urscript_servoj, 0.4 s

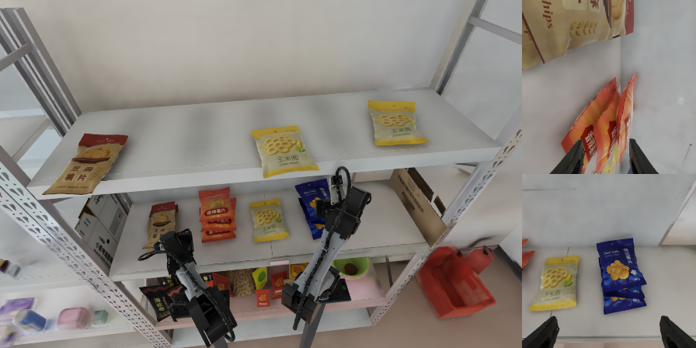R joints -42 38 65 -66 -35 -26, 188 -272 322, 85 0 -53, 0 -100 1, 93. L joints 31 35 9 -5 27 -74, 246 290 113, 89 1 -46, 46 -2 89, 44. Camera -421 8 1068, 72 -4 -69, -9 -100 -3
servoj([-0.7403, 0.6665, 1.1289, -1.1586, -0.6030, -0.4556]) # right
rq_move(0) # right
servoj([0.5411, 0.6111, 0.1514, -0.0835, 0.4630, -1.2856]) # left
rq_move(135) # left

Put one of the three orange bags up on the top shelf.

servoj([-0.0001, 0.6630, 0.1334, 0.1086, -0.0894, -1.5875]) # left
rq_move(146) # left
